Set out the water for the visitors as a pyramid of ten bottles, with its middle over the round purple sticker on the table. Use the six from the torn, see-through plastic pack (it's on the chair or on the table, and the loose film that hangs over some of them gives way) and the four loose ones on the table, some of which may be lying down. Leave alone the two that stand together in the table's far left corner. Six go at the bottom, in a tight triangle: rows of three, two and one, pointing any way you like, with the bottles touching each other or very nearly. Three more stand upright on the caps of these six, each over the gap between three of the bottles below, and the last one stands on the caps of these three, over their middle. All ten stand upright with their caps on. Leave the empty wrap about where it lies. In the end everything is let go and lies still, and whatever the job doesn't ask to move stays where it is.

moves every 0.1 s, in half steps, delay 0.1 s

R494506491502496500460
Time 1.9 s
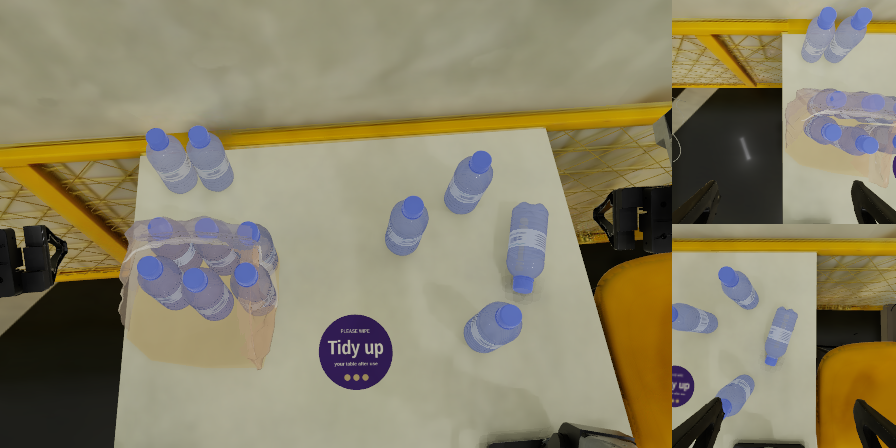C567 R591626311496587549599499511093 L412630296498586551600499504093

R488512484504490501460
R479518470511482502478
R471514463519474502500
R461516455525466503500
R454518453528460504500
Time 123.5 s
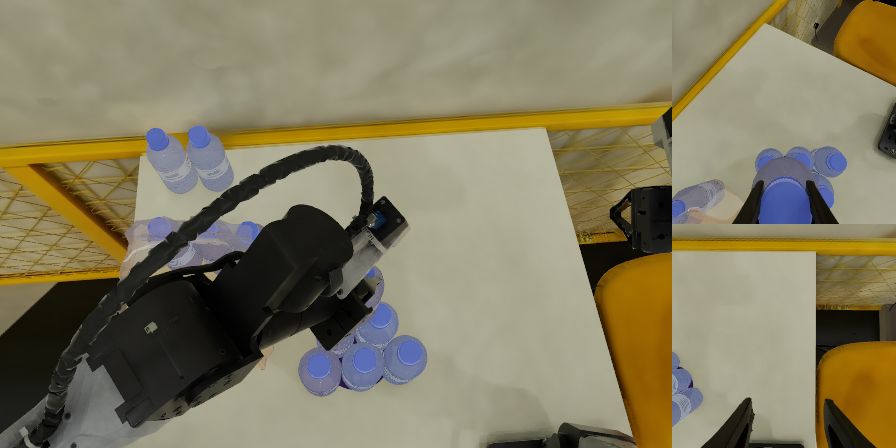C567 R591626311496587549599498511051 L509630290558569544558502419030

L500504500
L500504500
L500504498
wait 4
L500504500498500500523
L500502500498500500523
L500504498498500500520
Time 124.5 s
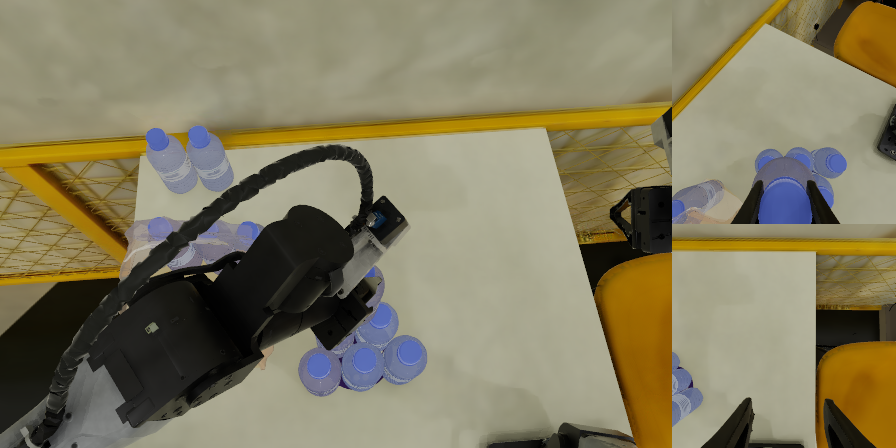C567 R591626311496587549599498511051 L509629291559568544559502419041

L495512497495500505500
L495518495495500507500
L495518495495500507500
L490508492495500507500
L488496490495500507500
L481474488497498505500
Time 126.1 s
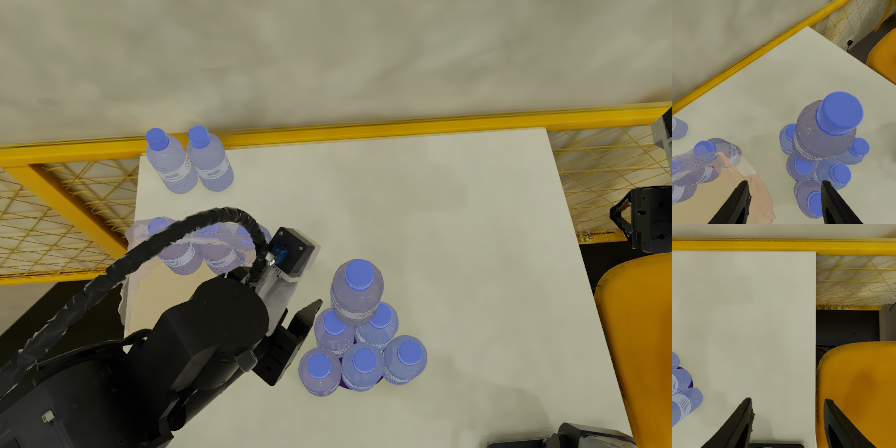C567 R591626311496587549599498511051 L489632285547562562578503438051

L444542541520460487500
L445546539518462490500
L445548539518462490500
L446548541518464490500
L446548543518464490500
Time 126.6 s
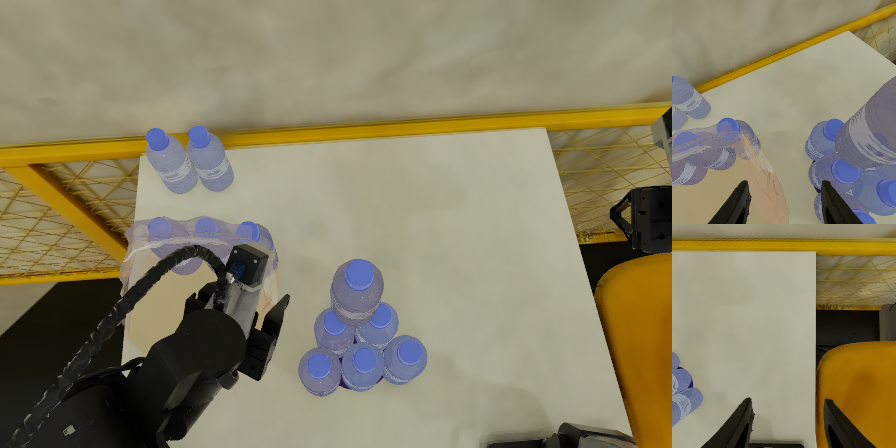C567 R591626311496587549599498511051 L479645289535556575589504455051

L448548542519466492500
L450546544519468492500
L465526537517476492500
L470520540515478493500
L476514540515482493500
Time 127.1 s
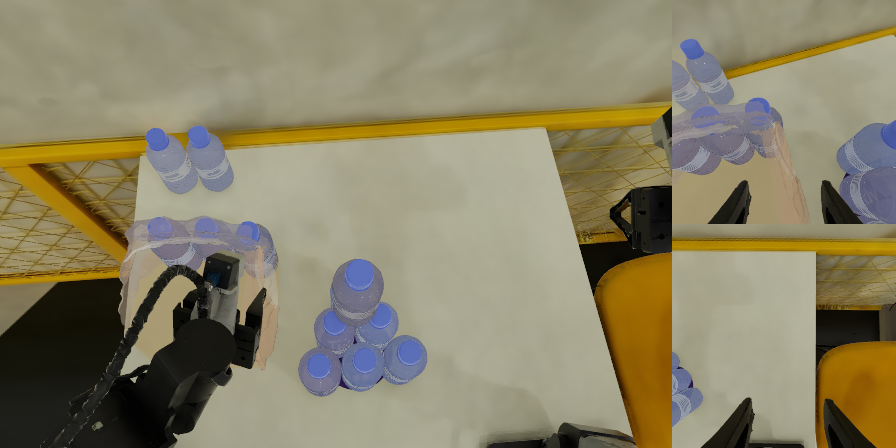C567 R591626311496587549599498511051 L470658294524551583595504470051

L474524541513482495500
L480522531508486500500
L489514531506490501500
L491506533506492501500
L491510535506492501500
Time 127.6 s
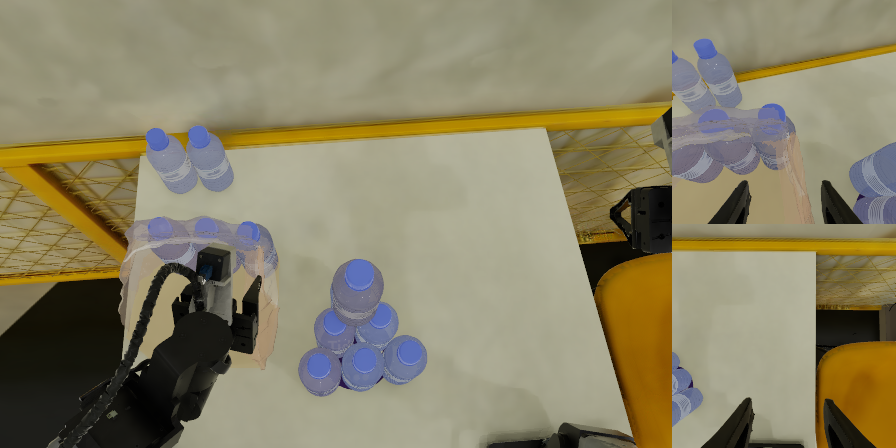C567 R591626311496587549599498511051 L468661299519546587597502477051

L493514530505494503500
L496516526
L493514524
L495516522
L494516520
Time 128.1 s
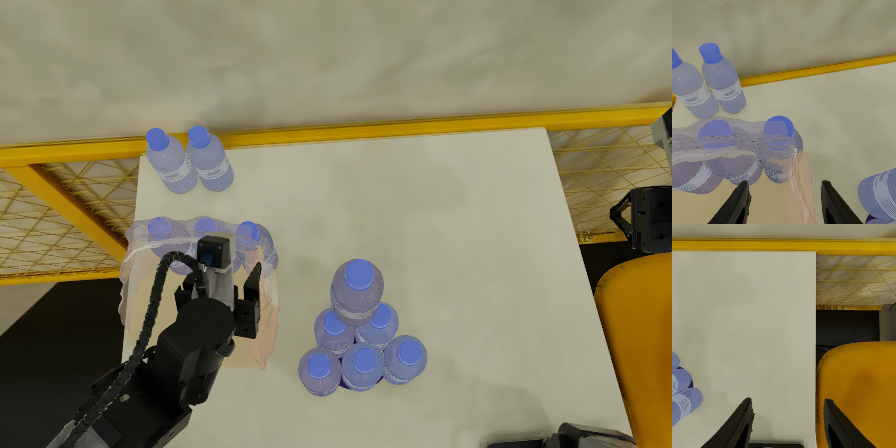C567 R591626311496587549599498511051 L467662304517544588598501481051

L497516515
L496512509
L497510507
L495512505
L495512505
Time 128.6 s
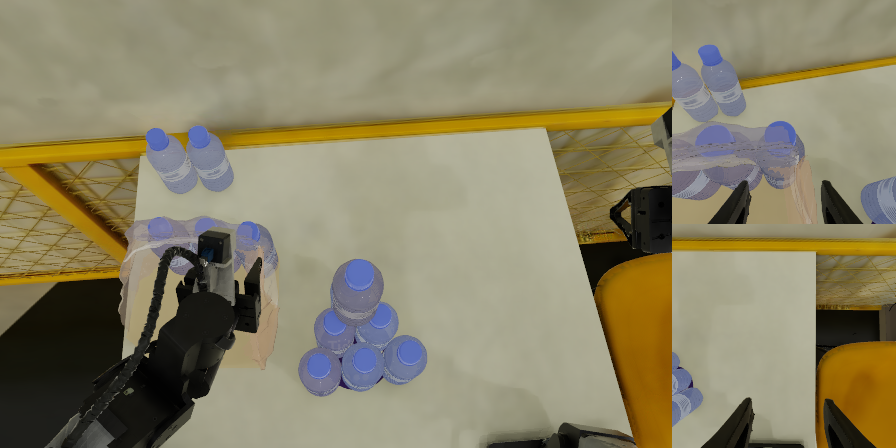C567 R591626311496587549599498511051 L467663305517543589598501481051

L495512505
L495512503
L496508501
hold
hold
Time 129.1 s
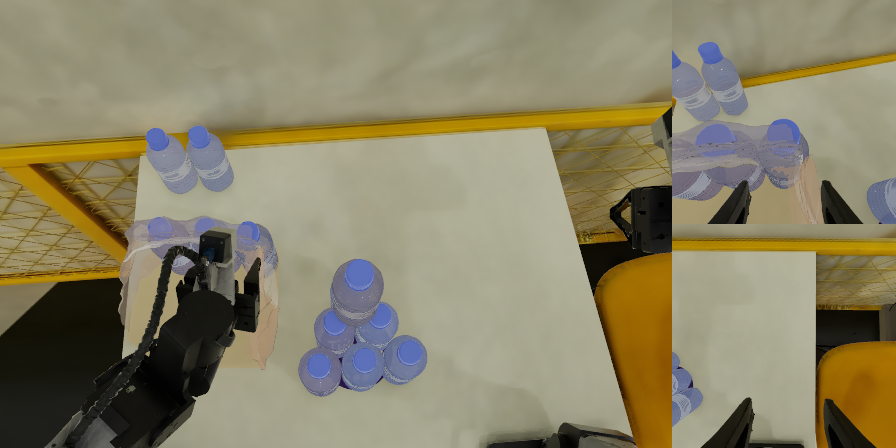C567 R591626311496587549599498511051 L466664306516544588598503481051

hold
hold
L502502510
L503506522500498500500
L506510538
L510504545
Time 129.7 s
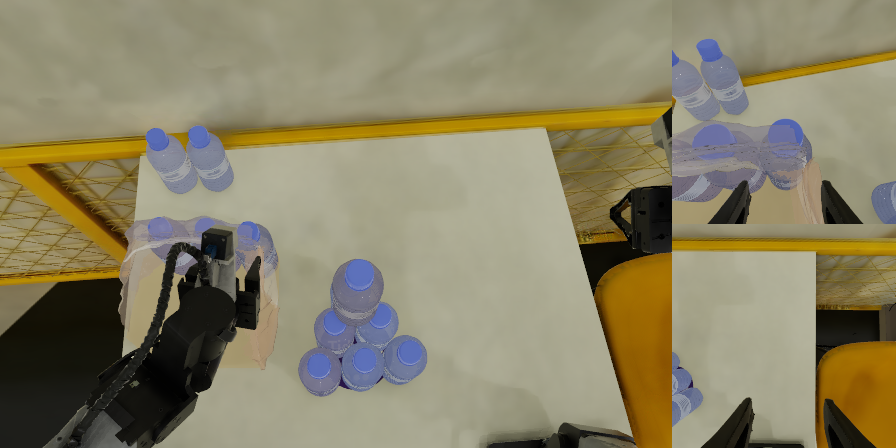C567 R591626311496587549599498511051 L466667307515546588598504481051

L514490542505500495500
L518476541508502492500
L517470539510502492500
L517474537509502494500
L516478533507502494500
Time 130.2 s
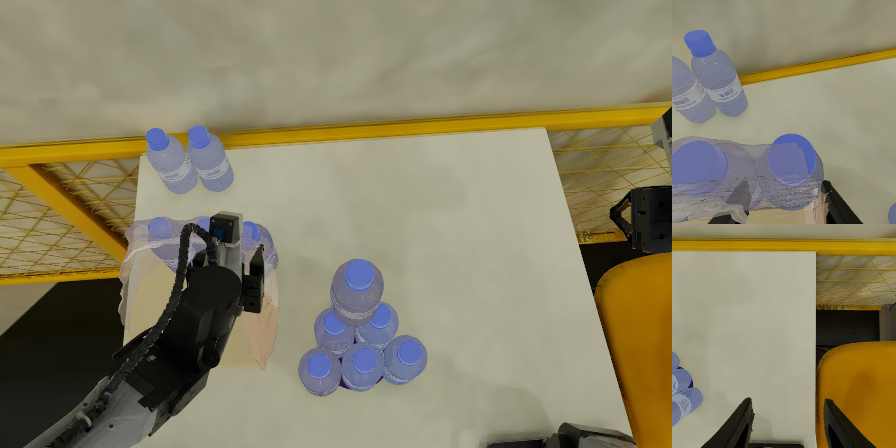C567 R591626311496587549599498511051 L466671313514547587598504482051

L515476529507502494500
L512476528507500494500
L512476528507500496500
L512478526507500496500
L511478520507500496500
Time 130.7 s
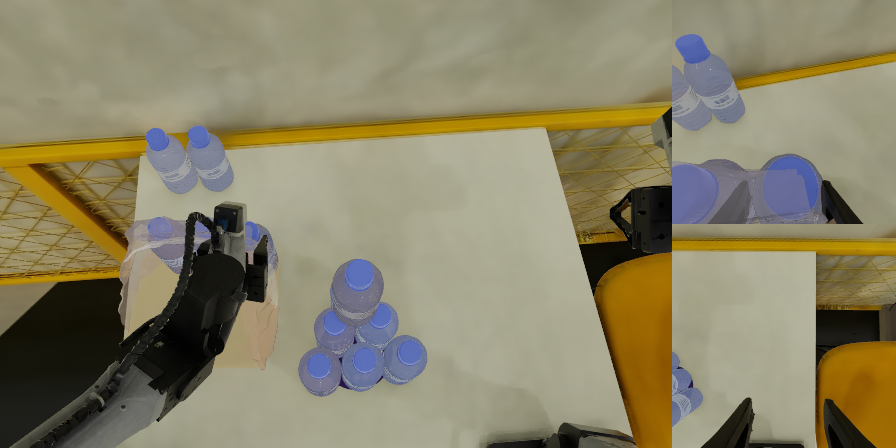C567 R591626311496587549599498511051 L467671317514547587598504482051

L508476517507500496500
L509476512505500495500
L507478513505500497500
L508478510
L507478511
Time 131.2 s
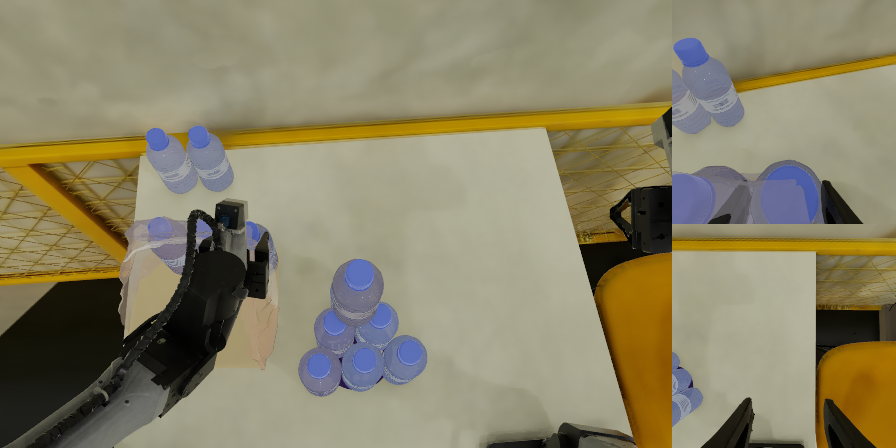C567 R591626311496587549599498511051 L468671318514546588598504482051

L506482509
L503490505
hold
hold
hold
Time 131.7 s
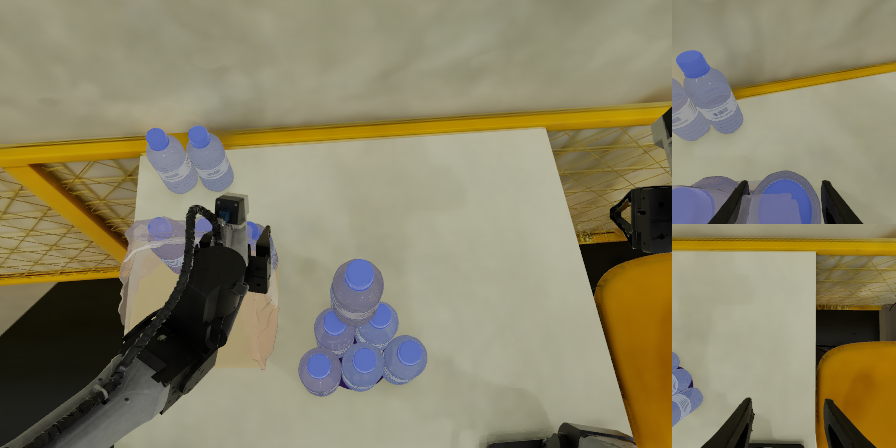C567 R591626311496587549599498511051 L468669320515544589598503482051

hold
L500500500500500500460
L500500500500500500460
L500500500500500500467
L500500500500500500470
L500500500500500500470
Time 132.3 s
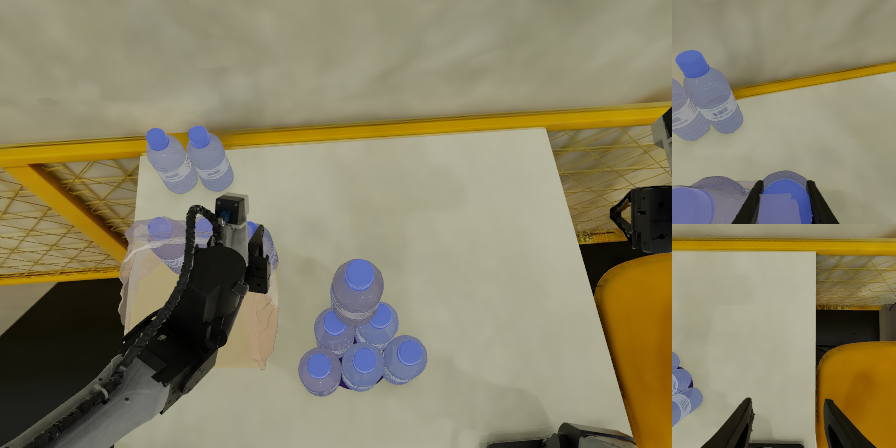C567 R591626311496587549599498511051 L469669320515544589598503482031

L500500500500500500470
L503484505505500497490
L505466511511500493490
L507450503514500491490
L506436492516498488490
L503426467516498488490
L497418443516498488490
L492416428516498488490
L484432422512496489490
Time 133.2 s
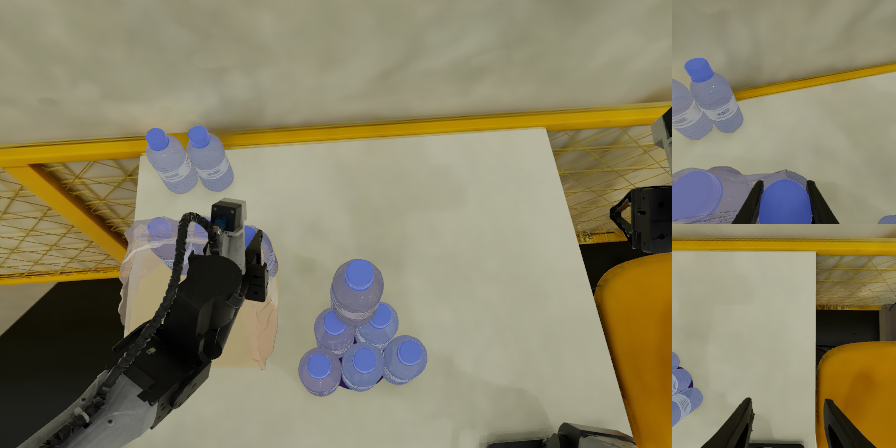C567 R591626311496587549599498511051 L469663314517541589598502480031

L476450421505494495490
L474460422501492496490
L475452426502492498490
L474442430501492496490
L481424443503492495490
